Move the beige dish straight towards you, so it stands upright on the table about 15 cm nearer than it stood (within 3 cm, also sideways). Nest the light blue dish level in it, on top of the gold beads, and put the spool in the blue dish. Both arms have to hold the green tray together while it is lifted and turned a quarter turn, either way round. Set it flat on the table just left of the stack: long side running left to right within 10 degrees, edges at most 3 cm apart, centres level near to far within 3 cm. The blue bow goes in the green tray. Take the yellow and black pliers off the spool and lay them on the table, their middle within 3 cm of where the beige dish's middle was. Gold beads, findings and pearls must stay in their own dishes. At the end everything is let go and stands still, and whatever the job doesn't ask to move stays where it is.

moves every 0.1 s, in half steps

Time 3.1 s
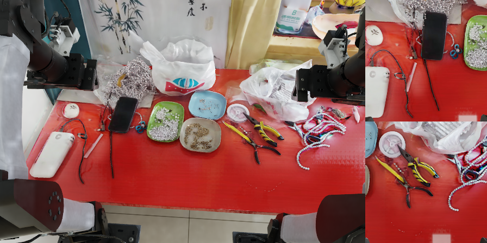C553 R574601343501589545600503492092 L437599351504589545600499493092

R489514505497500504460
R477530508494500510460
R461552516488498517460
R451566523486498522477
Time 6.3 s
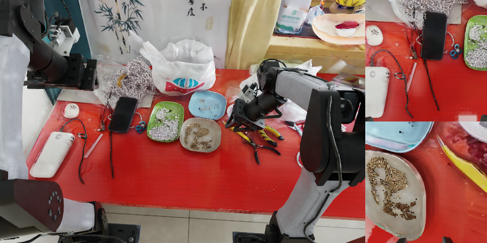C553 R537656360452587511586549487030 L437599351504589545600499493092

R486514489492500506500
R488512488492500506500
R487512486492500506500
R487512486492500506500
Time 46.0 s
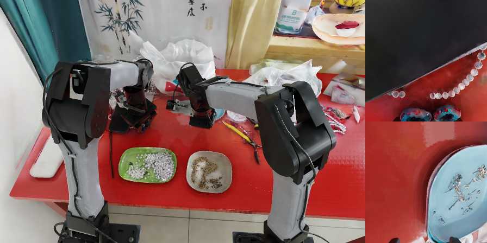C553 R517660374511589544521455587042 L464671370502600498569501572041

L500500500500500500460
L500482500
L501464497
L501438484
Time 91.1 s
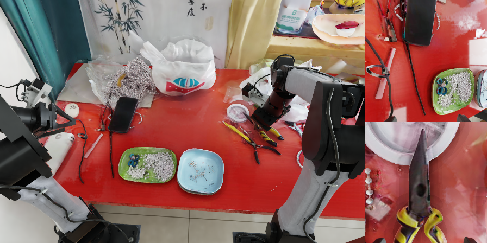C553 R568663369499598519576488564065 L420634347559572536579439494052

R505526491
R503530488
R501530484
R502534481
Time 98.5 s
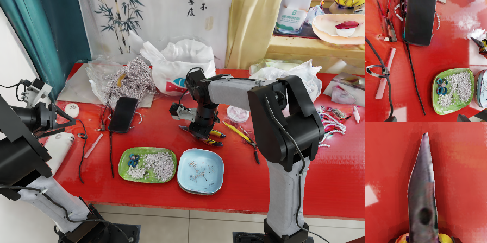C553 R514671364493599511542493591043 L420634347559572536579439494052

R503506488
R503506488
R502506486
R503504488
R503506488
R502506486
R503504488
R502504486
R502504486
R502504486
R501500493497502499490
R500496500500500500490
R501496502500500500524
R498496501500500500524
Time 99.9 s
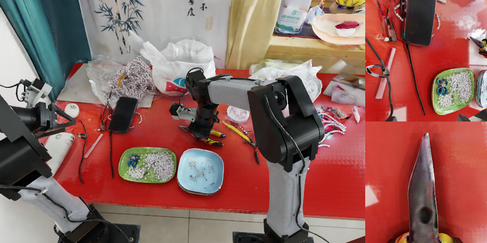C553 R514671364493599512542492590055 L420634347559572536579439494052

R500496500500500500522
hold
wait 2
R499478498
R499460498
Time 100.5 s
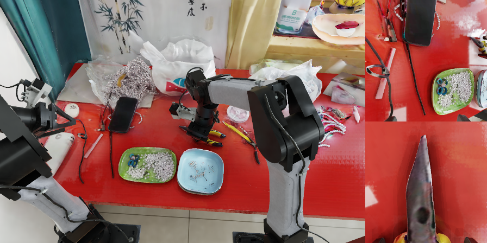C553 R514671364493599512542492590066 L420634347559572536579439494052

R502434499500500500526
R504410505503500501526
R511412515510512506513
R522422518517526512500
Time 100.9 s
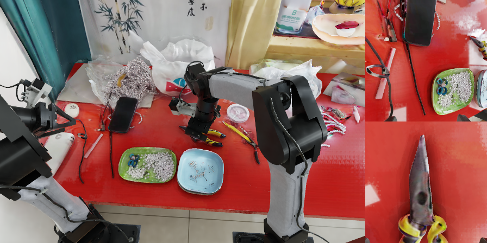C553 R514664364493599512544492589091 L420634347559572536579439494052

R537442522518538516500
R549462528519546517500
R555474538522552518500
R551476547527552520500
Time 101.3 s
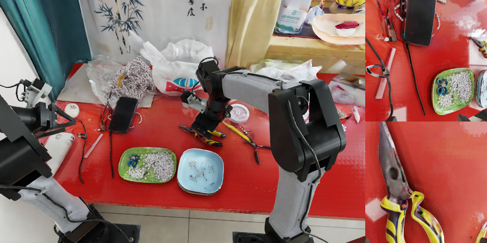C553 R520661364492598517560491580091 L420634347559572536579439494052

R546470551530552521500
R546464556534552521500
R546460560534554521500
R548460559536554521500
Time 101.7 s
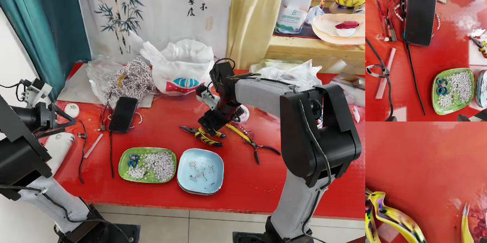C553 R528662369490595529580491559091 L420634347559572536579439494052

R551460562536554521500
R555460560535554519500
R556458562537556518500
R558458563537556518500
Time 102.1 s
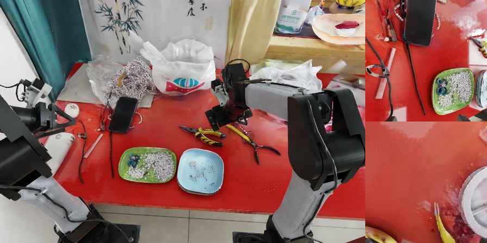C553 R534662373490591539593494536091 L420634347559572536579439494052

R559458560538556515500
R560458562538558515500
R557460559539556513500
R553460557539556513500
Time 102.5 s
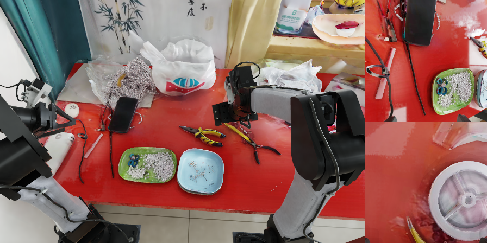C553 R540663377494588548599499515091 L420634347559572536579439494052

R552468555533542509500
R552472555529532504500
R551476551525522501500
R542484542519516498500
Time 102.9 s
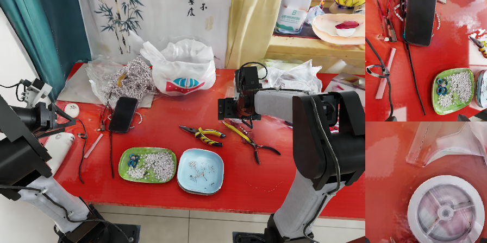C553 R544662382498583556600503499091 L420634347559572536579439494052

R534496535514510496500
R531506528511508495500
R531508528511508495500
R531506528511506495500
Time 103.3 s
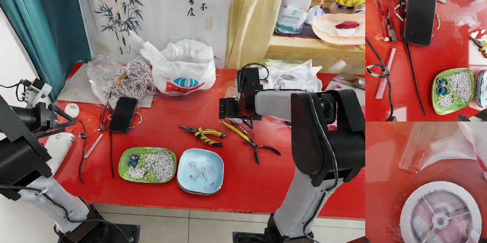C553 R546663384499582558600503497091 L420634347559572536579439494052

R530506526511506495500
R528506527509506496500
R526502523509504496500
R524496522509504496500
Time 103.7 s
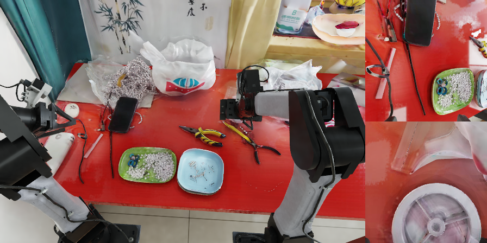C553 R547666385499582557600503496091 L420634347559572536579439494052

R521490521511504495500
R518490520509504496500
R520490519509504496500
R519492517509502496500
R519490517509502496500
R519492517509502496500
R519492517509504496500
R519492517509504496500
R519492517509504496500
R519492517509502496500
R519492517508502494500
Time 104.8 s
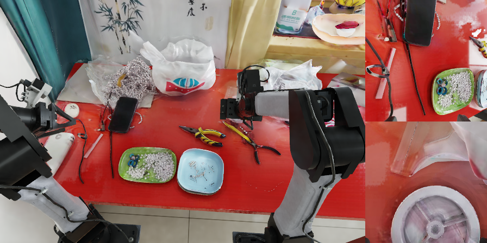C553 R547665385499581558600504496091 L420634347559572536579439494052

R519492517508502494500
R519492517509504496500
R519492517509504496500
R519492517509502496500
R519492517506502495500
R519492517506502495500
R520492515506504495500
R518492516506504495500
R519492517506504495500
R519492517506502495500
R518492516506502495500
R519492517506502495500
R526494517506504495500
R531496519506504495500
R534498521506502495500
R532498520506502495500
R523494520509500496500
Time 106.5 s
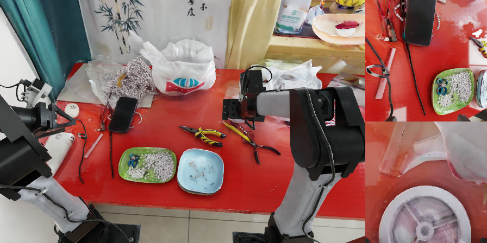C553 R550667385501582558600503494091 L420634347559572536579439494052

R517490521509500496500
R515490522509500496500
R516490519509500496500
R516490519509500496500
R514490520509500496500
R514490520509500496500
R516490519509500496500
R514490520509500496500
R514490520509500496500
R514490520509500496500
R516490519509500496500
R516490519509500496500
R515492517507500497500
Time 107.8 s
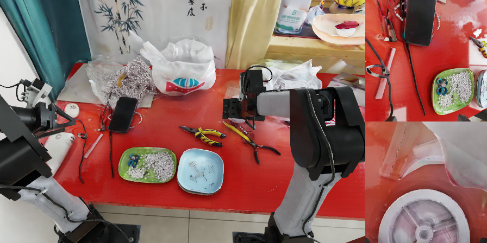C553 R550666386501581559600503494091 L420634347559572536579439494052

R514494516507500497500
R513494514505500497500
R513494514505500497500
R513494514505500497500
R512494512505500497500
R512494512505500497500
R512494512505500497500
R512494512505500497500
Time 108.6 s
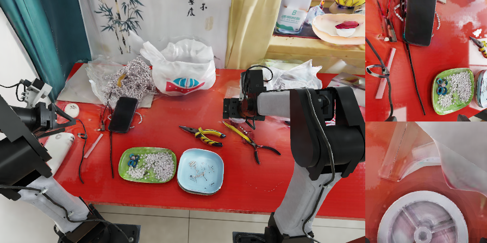C553 R550666386501581559600503494091 L420634347559572536579439494052

R510494513505500497500
R510496511
R506498508
R503498507
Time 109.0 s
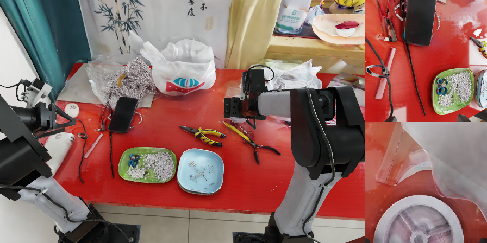C553 R551666387501580560600503494091 L420634347559572536579439494052

R504498505
R504498505
R500500504
R495504503
R492506502
R492512502
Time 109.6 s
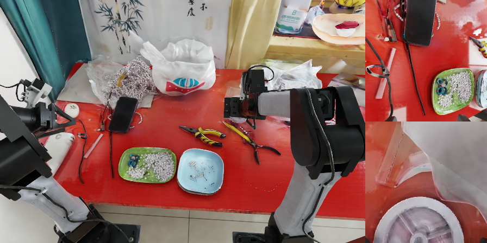C553 R551666388501579561600503494091 L420634347559572536579439494052

R496516500
R497516499
R497516499
R496518500
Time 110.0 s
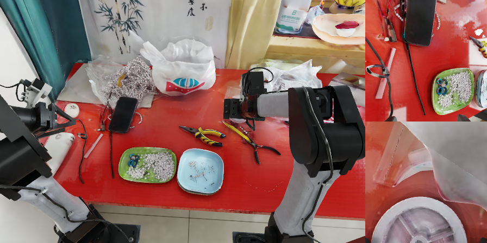C553 R551668388501579561600503494091 L420634347559572536579439494052

R496520497
R496520497
R496516500
R497512504
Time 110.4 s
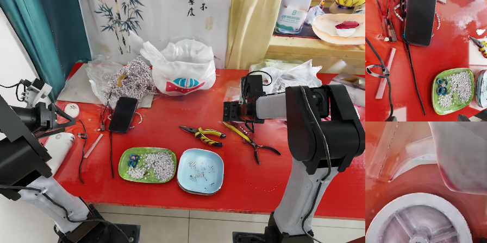C553 R551670387501580561600502494091 L420634347559572536579439494052

R496514502
R496520500
R496522495
R497528493
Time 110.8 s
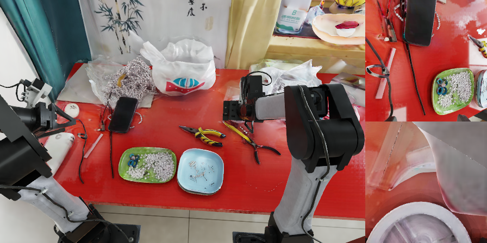C553 R551670389502578563600503494091 L420634347559572536579439494052

R497534488
R496536486493500499500
R496536482490500498500
R496536478488500499500
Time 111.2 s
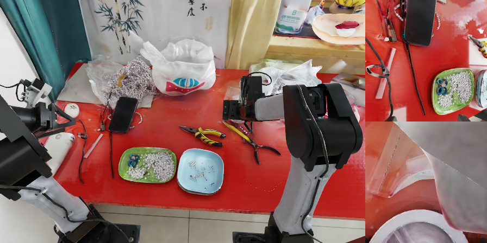C553 R551670391502576565600502494091 L420634347559572536579439494052

R495536476488500499500
R500500500500500500500
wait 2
R495502498
R493502490496498500500
R491502482493498499500
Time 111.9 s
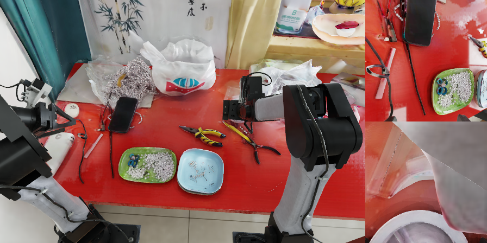C553 R551670391502575566600502494091 L420634347559572536579439494052

R494502483493500499460
R497502484493500499460
R497502484493500499460
R495502485493500499460
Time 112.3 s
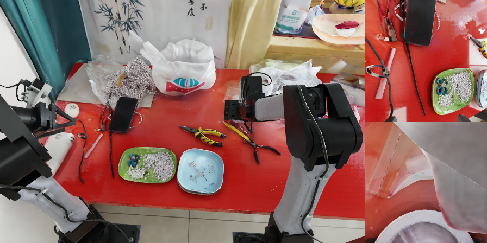C553 R551670391502576565600502494081 L420634347559572536579439494052

R495502485493500499460
R493484477493500499490
R490466469493500499490
R481438456493500499490
R476412449
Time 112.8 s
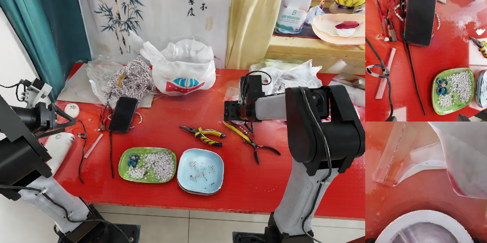C553 R550669388502578563600502495081 L420634347559572536579439494052

R467408438500494500490
R463424427500490500490
R470452426497490499490
R465478421495484498490
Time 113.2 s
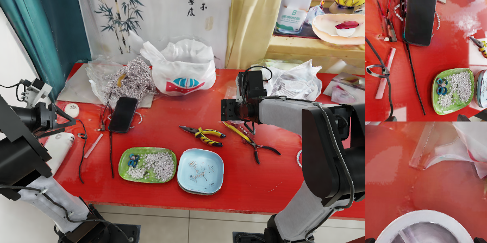C553 R544657378497577564600502502081 L420634347559572536579439494052

R458486420497480499490
R449486416499474498490
R456482435502478499490
R454478440503476501490
